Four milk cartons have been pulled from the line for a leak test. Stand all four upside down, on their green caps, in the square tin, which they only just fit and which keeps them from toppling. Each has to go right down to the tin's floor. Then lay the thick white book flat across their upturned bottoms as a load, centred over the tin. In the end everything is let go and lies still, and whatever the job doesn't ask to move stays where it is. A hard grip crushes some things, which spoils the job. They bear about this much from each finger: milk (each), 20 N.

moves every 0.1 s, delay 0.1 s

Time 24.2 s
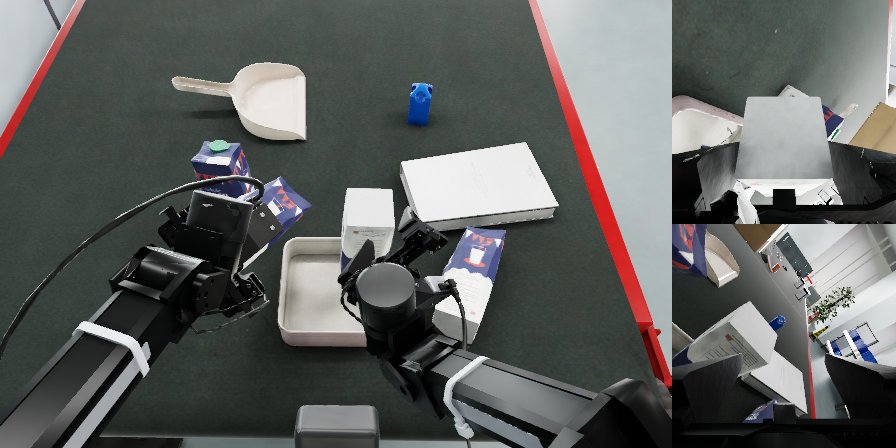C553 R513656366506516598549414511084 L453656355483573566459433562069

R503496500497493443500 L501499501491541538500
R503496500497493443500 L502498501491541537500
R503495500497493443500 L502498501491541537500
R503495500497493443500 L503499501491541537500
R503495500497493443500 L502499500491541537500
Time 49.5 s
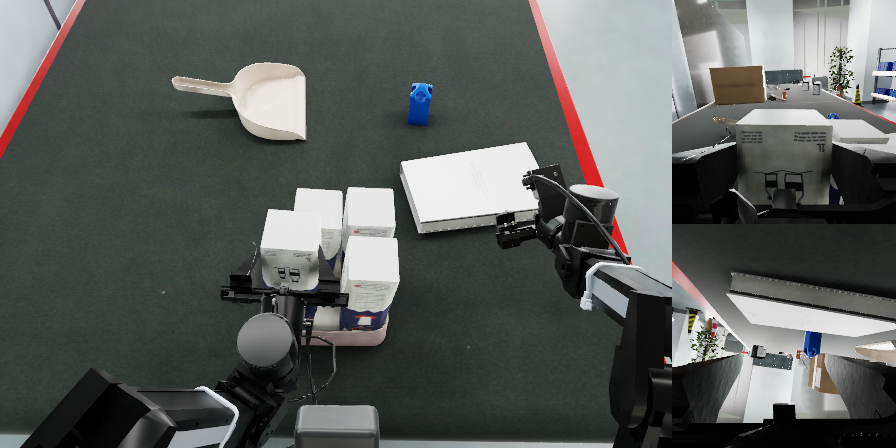C553 R579687397494552585401510487084 L480658360504495600600502496071

R515507514500504509500 L502493500504498495500
R518510521501505511500 L499493501503499497500
R524515522500506513500 L500495501
R522518522500506515500 L501495501
R517518524501505517500 L500495501
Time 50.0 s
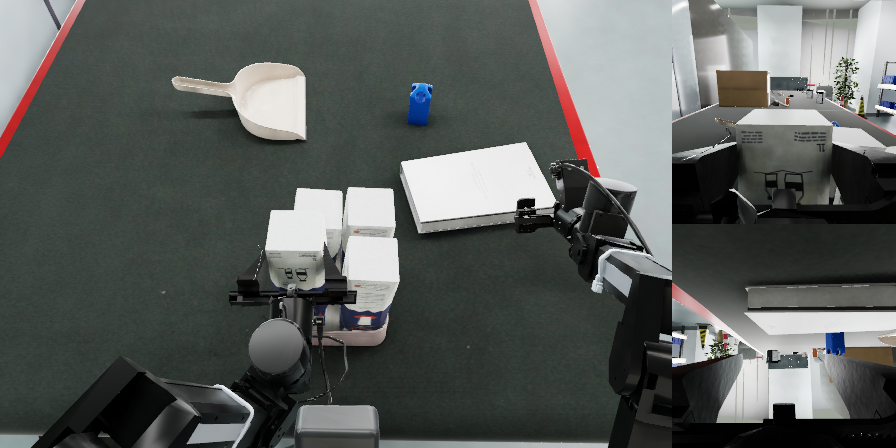C553 R589693406493551586400493496084 L481657360502492600600499497071

R510514519501504514500 L500497500
R506514516501503513500
R504513517501502513500
R503514515501502512500
R503511511501502509500
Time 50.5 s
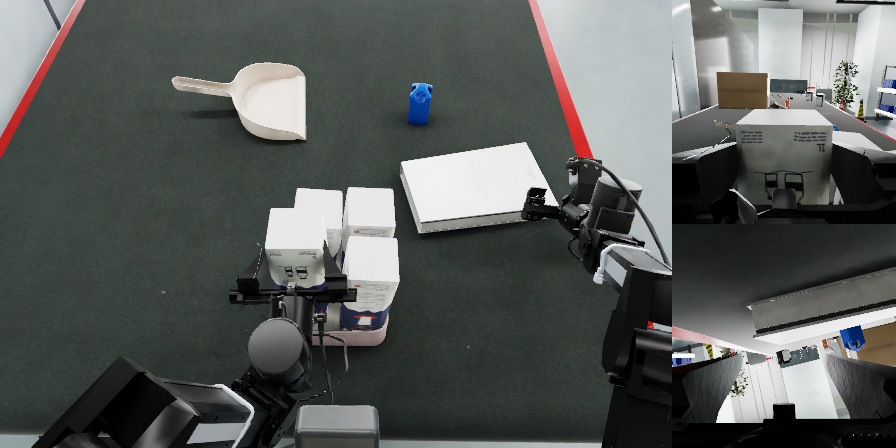C553 R592701414487548586404473501084 L481656360502491600600498497071

R502507510501502508500
R502505509501501507500
R502505508501501506500
R502506506500501505500
R502506506500501504500
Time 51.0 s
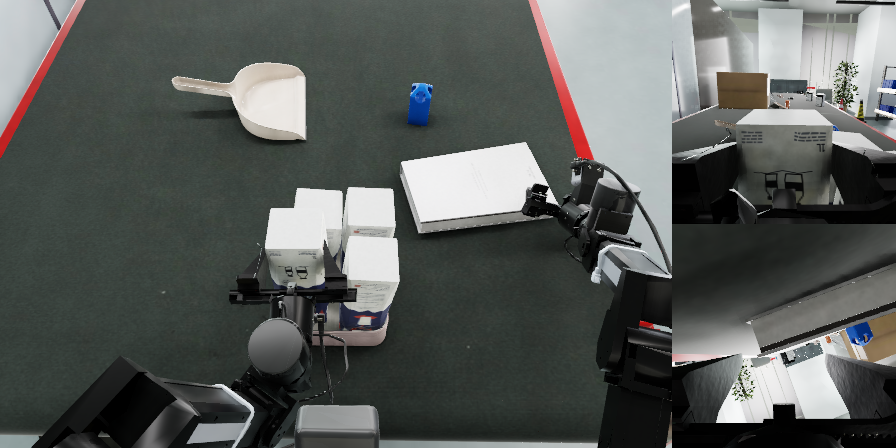C553 R593705418484546587407463503084 L481656360502491600600498497071

R502505506501501504500
R502506505500501505500
R501503504500501503500
R501501502
hold
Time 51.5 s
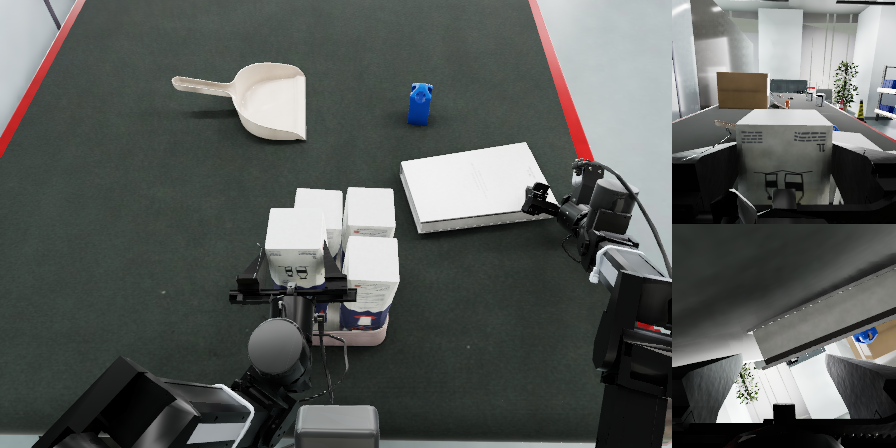C553 R593706419483546587409459504084 L481656360502491600600498497071

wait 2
L500503500
L500506500
L500507500
L500507500
L500507499
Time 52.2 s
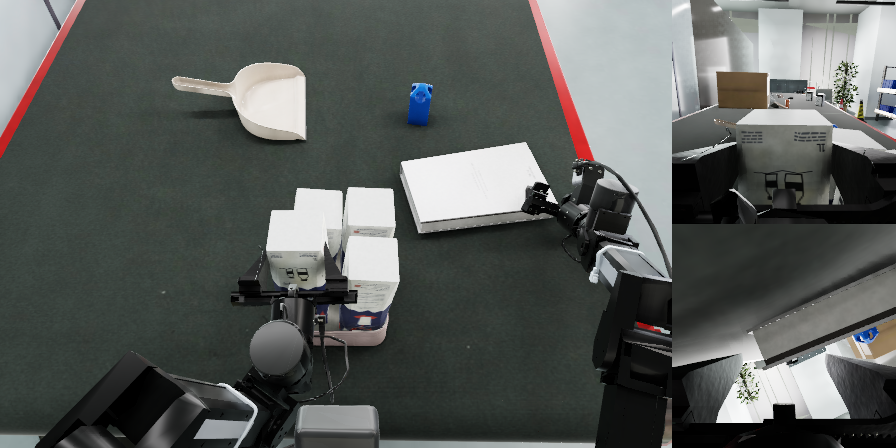C553 R594707420483546587409459504084 L481658360502491600600497497071

L499507499
L499507499
L500508499
L500508499
L499508499
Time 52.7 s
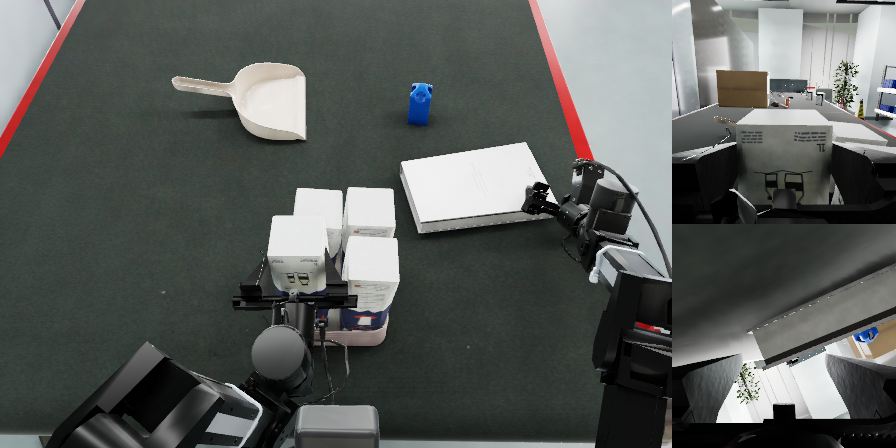C553 R594707420483546587409459504084 L481661360502491600600498497071

L499508499
L499507499
L499507499
L499508499500500501500
L499508498
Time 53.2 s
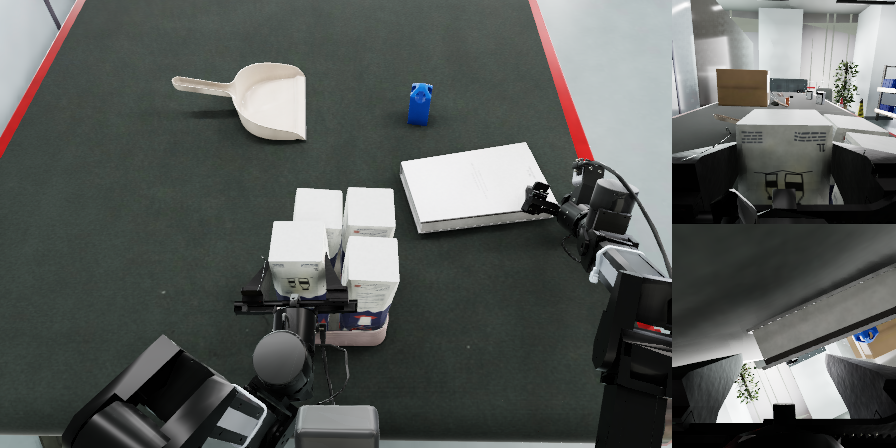C553 R594707420483546587409459504084 L481665360502491600600497497071

L499507498
L499507498
L499508498500500502500
L499508498
L499508499
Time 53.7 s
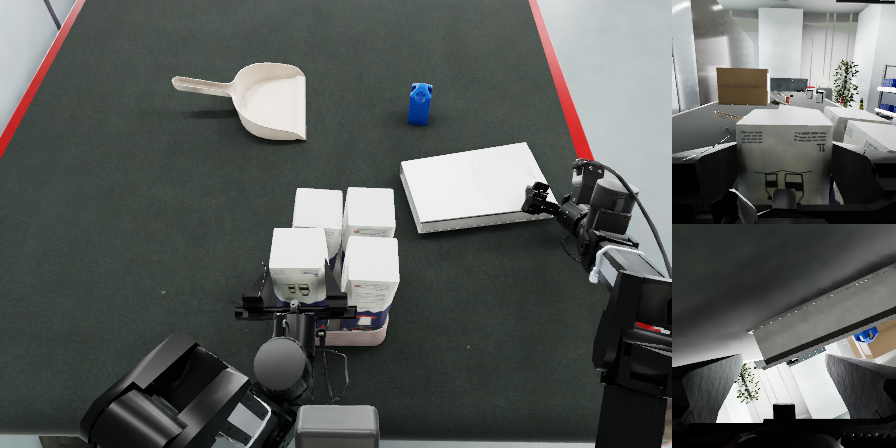C553 R594707420483545587409459504084 L481668360502491600600498497071

L500507499
L500508499
L499508498
L500507498
L500508499
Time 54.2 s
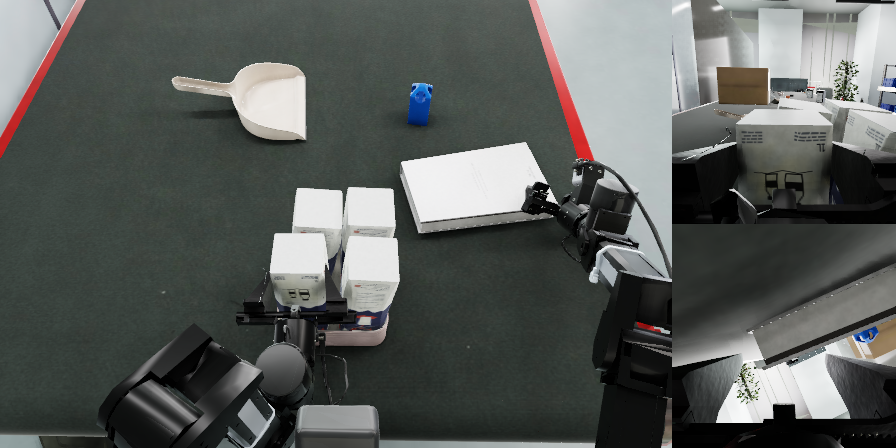C553 R594707420483545587409459504084 L481671359502490599600498498071

L500511499498500502500
L500500500500500500500
hold
hold
hold
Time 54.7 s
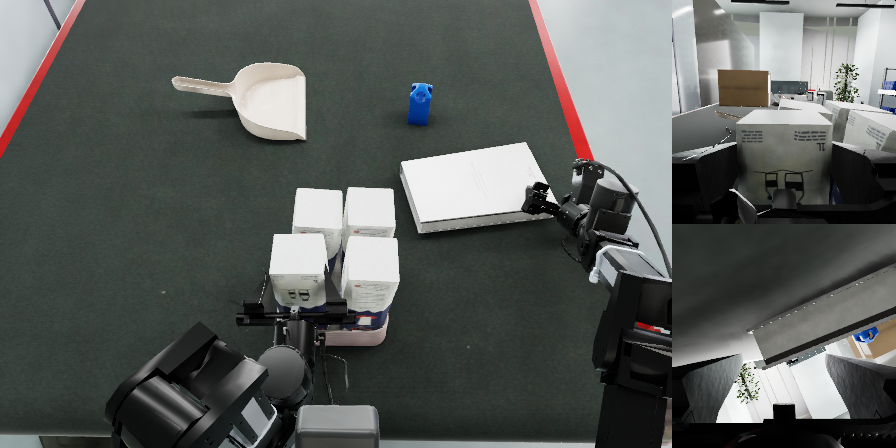C553 R594707420483545587409459504084 L481671359502489599600498498071

hold
hold
hold
R493500499 L500502500500500500516
R485500498501500501500 L500502500500500500516
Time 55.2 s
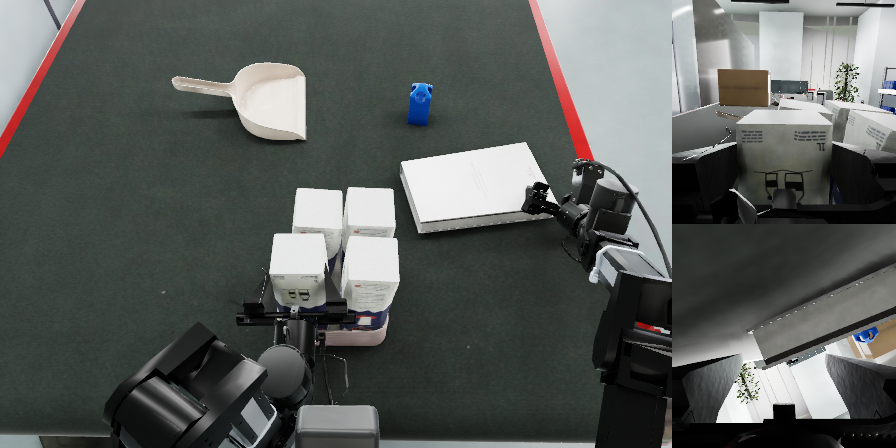C553 R593707420483545587409459504084 L481671359502489599600498498076

R483499495500502501500 L500501500500500500510
R483494495501504500500
R486494494501507500500 L500491498
R491494493501508500500 L500482497
R491494493501508501500 L500472495
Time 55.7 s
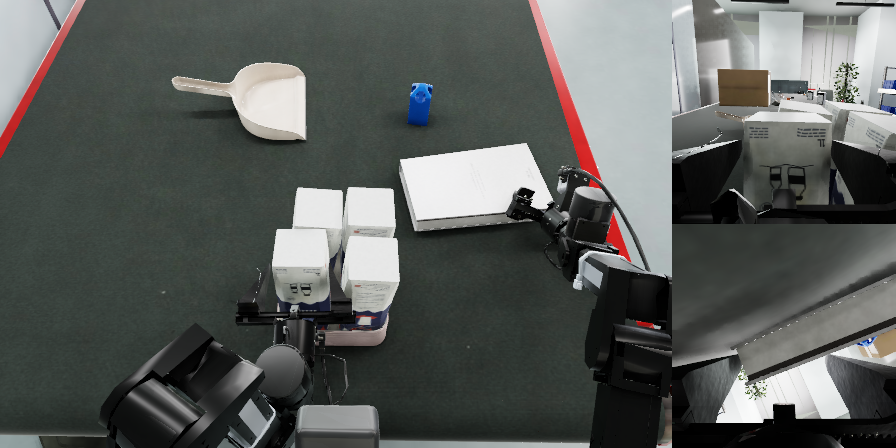C553 R587708416490546588410459512084 L481667359502488599600497498085

R491495493501508501500 L500469494
R491494495501508501500 L499467493
R491494495501507501500 L498468492498501502500
R492494496501505501500 L498474492497501502500
R501490498 L486485498494505506500
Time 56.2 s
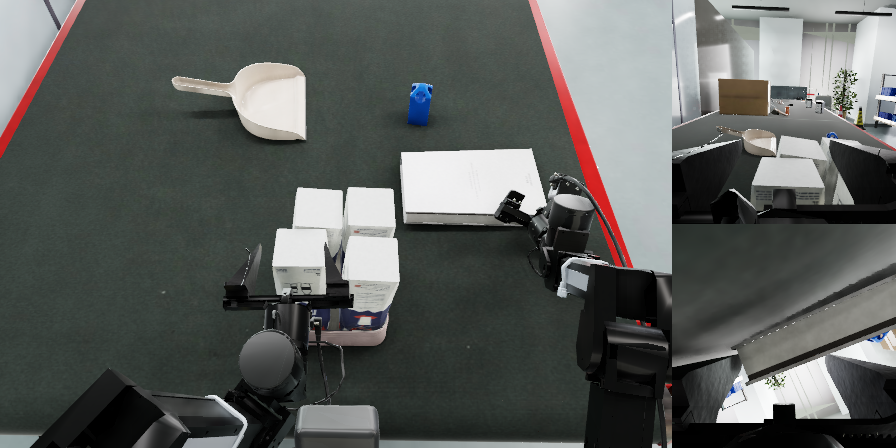C553 R584708414501546589412458522084 L480651356502488599600497497085

R511486499 L474493504490510510500
R510473499 L469499513489513511500
R509463499 L473505517489515512500
R503461500 L480508524491515511500
R499466499 L484504528493514510500
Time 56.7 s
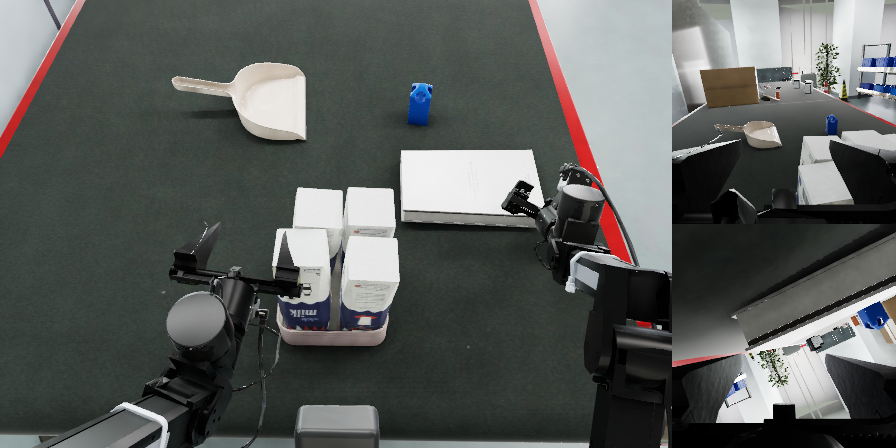C553 R586697414502544590412457523084 L464648362519504598598509481085

R499477498 L489503523496512508500
R500487498 L489503524497511508500
R500493499 L488502529497511509500
R500496499 L488501528497511509500
R500495499 L495502514505510526500
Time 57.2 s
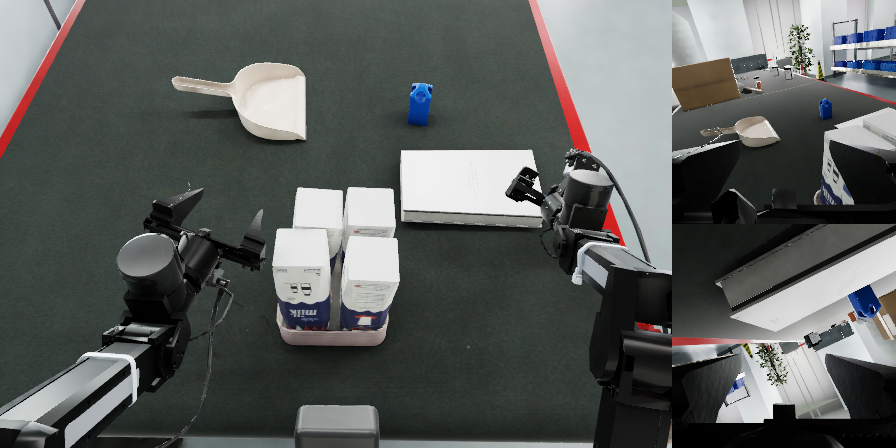C553 R586693413501545589413457523084 L457649376534513593591519464085

R500495499 L500502503514509543500
R500495499 L502499501520508553500
R501496500 L500498501523508555500
R501498500 L500498501523508556500
L500497501523508556500
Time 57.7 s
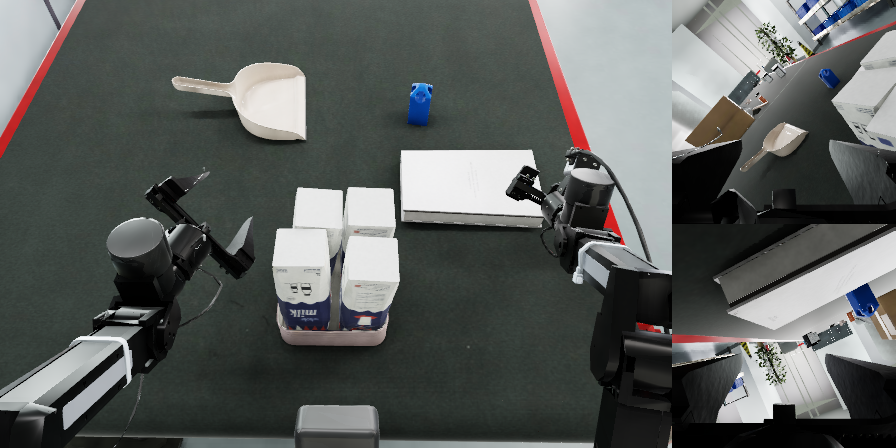C553 R586692413501545589412458522084 L457651377536515592546583468085

L500497501523508557500
L500497501523508557500
L500497501523508557500
L500496501523508557500
L500505513516509541500
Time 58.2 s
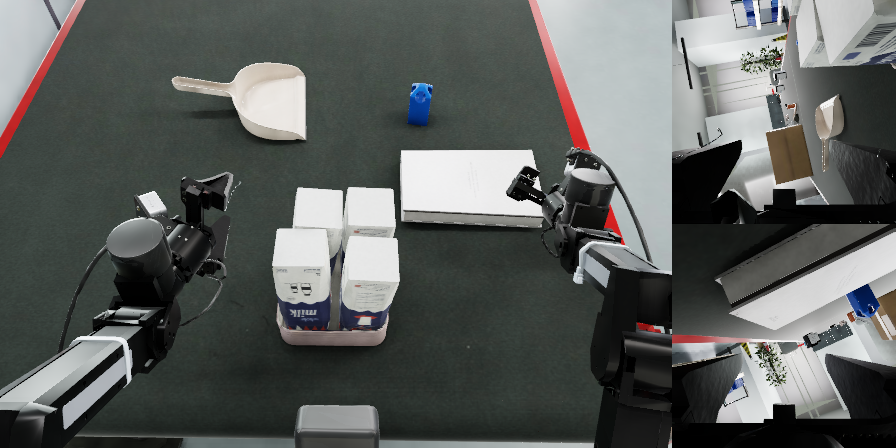C553 R586692413501545589412458522084 L457651377536515592470595496085

L501515525508509525500
L501522529502509516500
L502522529501509513500
L501520529502509512500
L501522529501510512500
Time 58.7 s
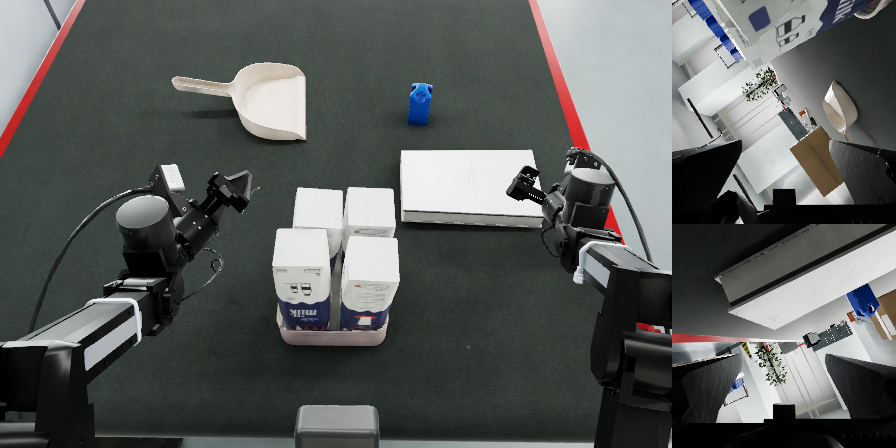C553 R586692413501545589412458522084 L457661390544521587438578512085

L501513518501507509500
L503514518502506509500
L505517524502508511500
L506525528501509512500
L508526527501509512500
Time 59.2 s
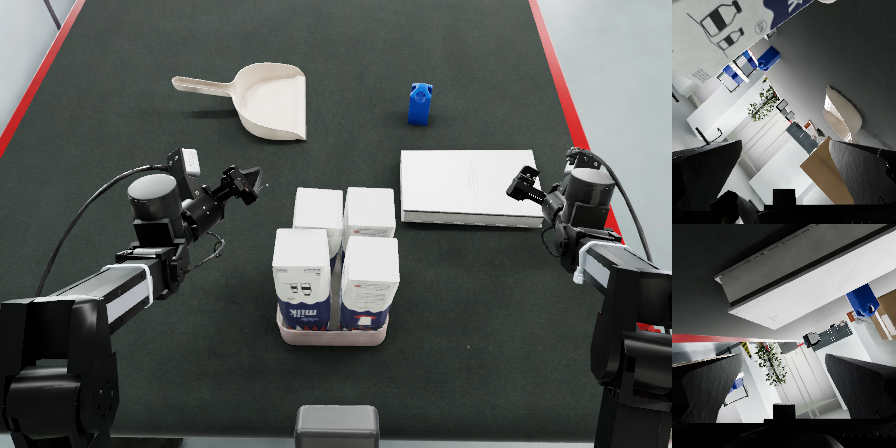C553 R586692413501545589412458522084 L459670401550528582429568521085

L510525527502509513500
L512525526502509513500
L516526525502510513500
L516525523501509512500
L514522519501508511500
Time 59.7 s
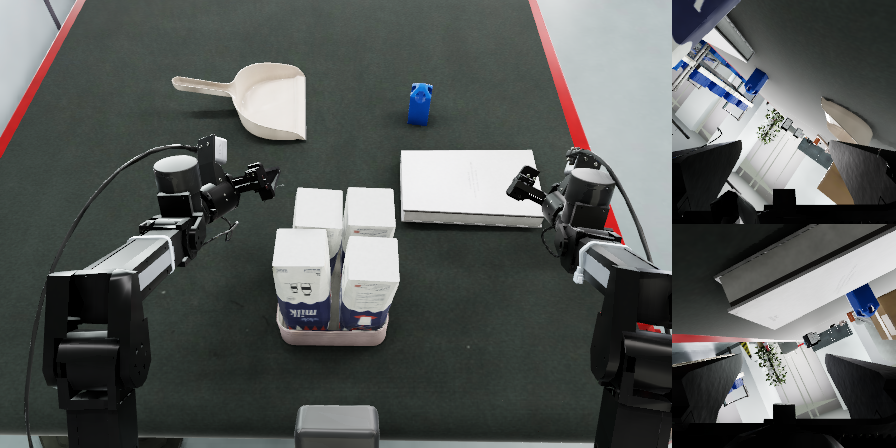C553 R586692413501545589412458522084 L463681413554535576422555531085

L512517515501506509500
L509515512501505507500
L508513510501504506500
L506511509501504505500
L505509507500503504500
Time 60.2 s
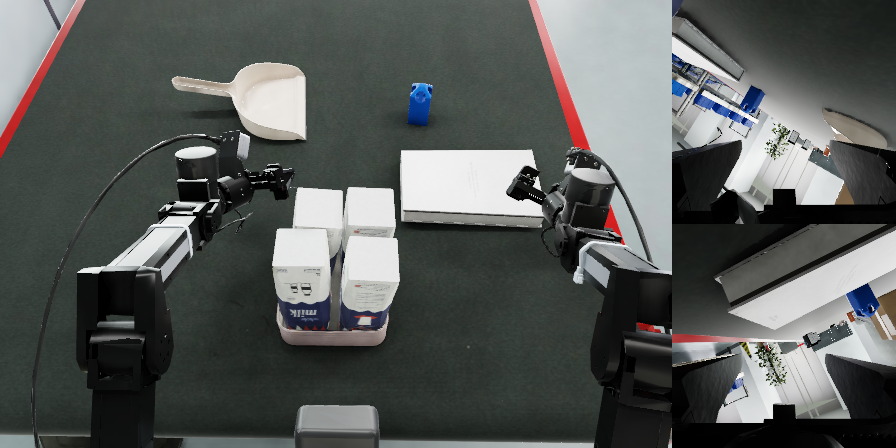C553 R586692413501545589412458522084 L468688421556540572419545538085

L505508506500503504500
L505508505501502503500
L505508505501502503500
L504508505501502503500
L503506505500502503500
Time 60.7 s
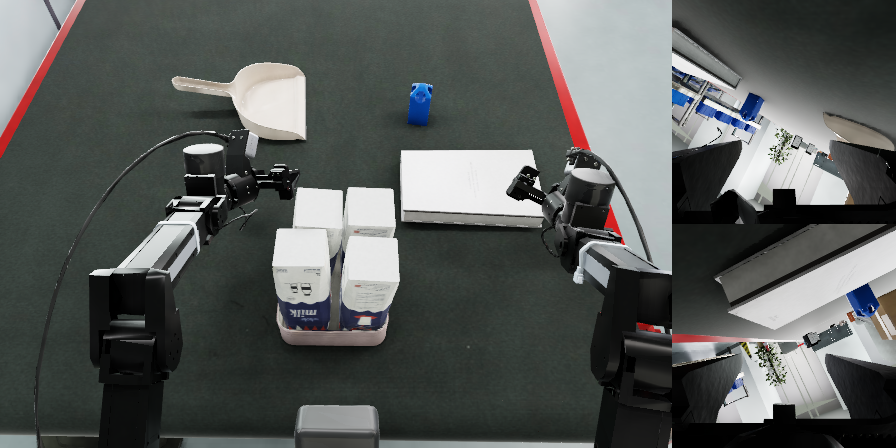C553 R586692413501545589412458522084 L469691423557542571419541541085

L502504503
L502504501
L502503500
L502503500
L502503500
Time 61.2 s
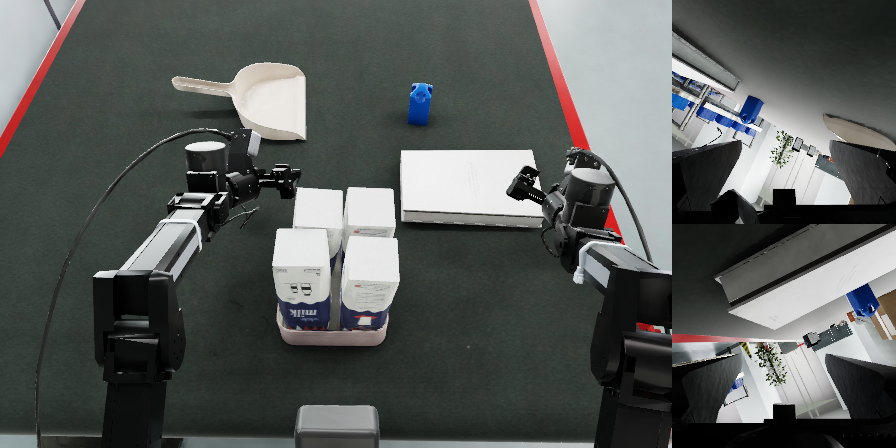C553 R586692413501545589412458522084 L470691424557543570418541541085

L501502501
L501502501
hold
hold
hold
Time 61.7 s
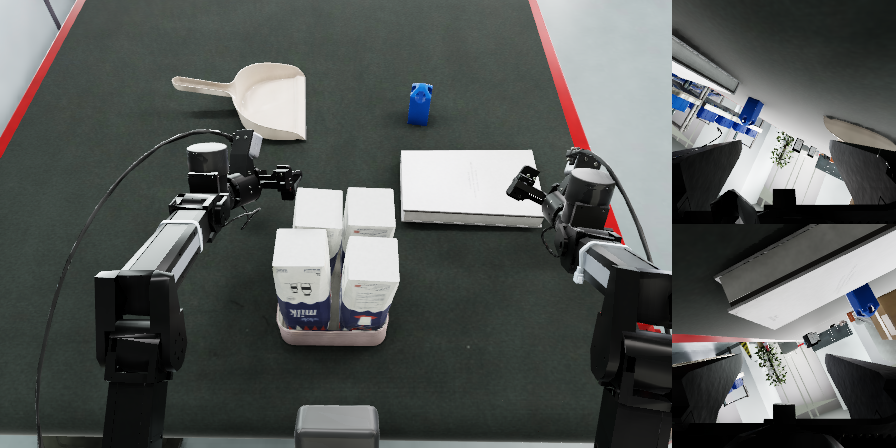C553 R586692413501545589412458522084 L470692424557544570418540542085

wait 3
R503508512
R506517524
R505523520
R503530515496500500500
R503525518
R503523517
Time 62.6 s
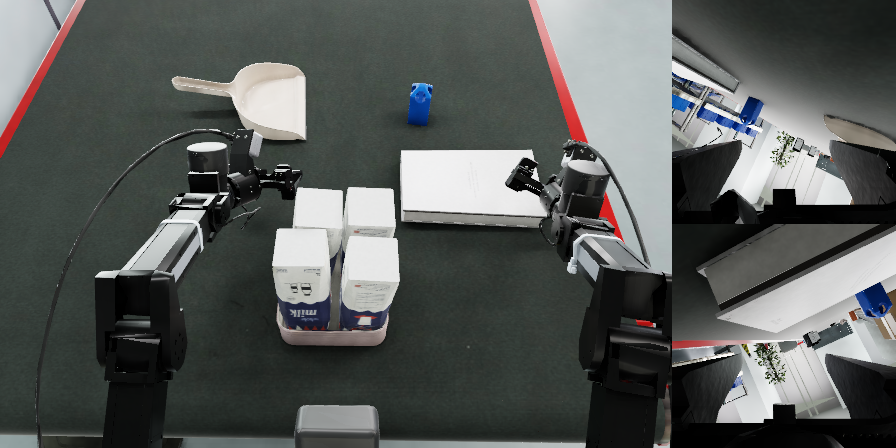C553 R589696424501543590412458521084 L470692424557544570418540542085

R501523513
R500519508
R499516507
R498515506
R498516505
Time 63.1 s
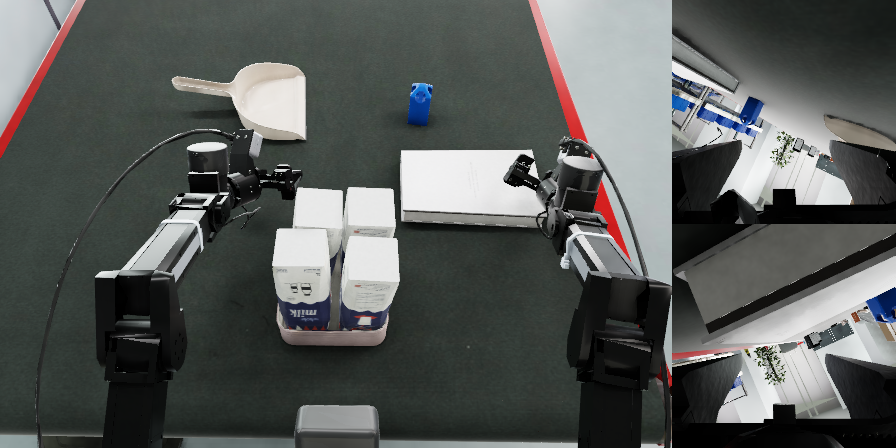C553 R590701430501543590412458521084 L470692424557544570418540542085

R498516505
R498516505
R498516504
R498515504
R498513501
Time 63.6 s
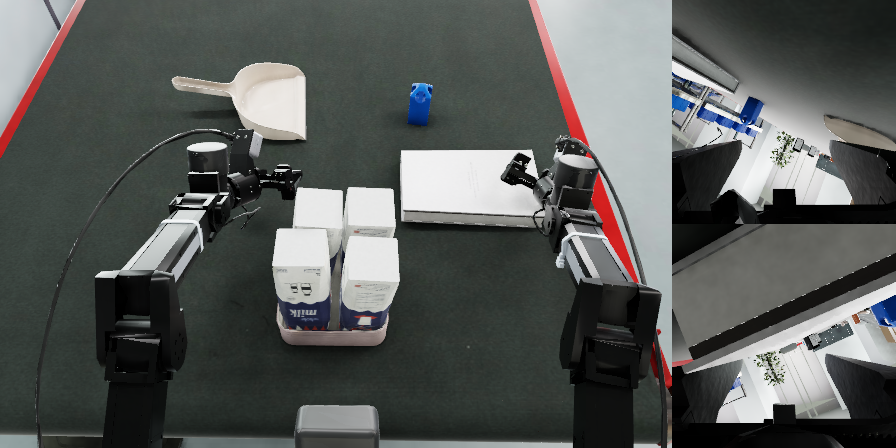C553 R590703432501543590412458521084 L470692424557544570418540542085

R499512499
R499511499
R499511499
R499511499
R499511499
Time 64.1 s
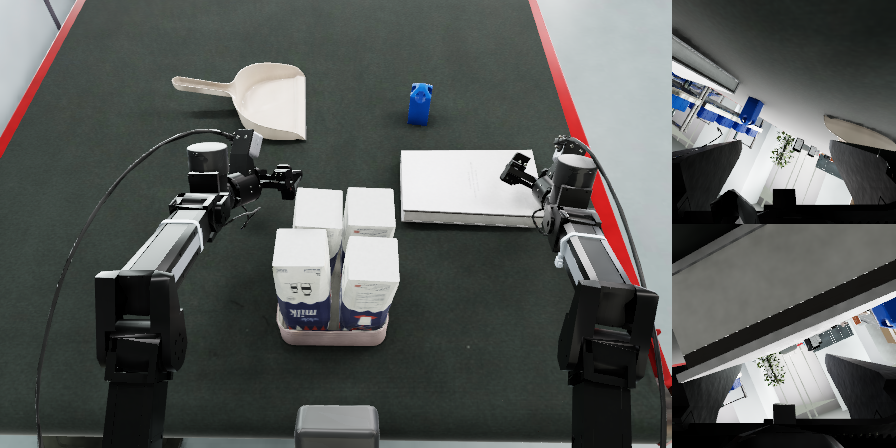C553 R589704433500544590412458521084 L470692424557544570418540542085

R499508499
R499503499
hold
hold
hold
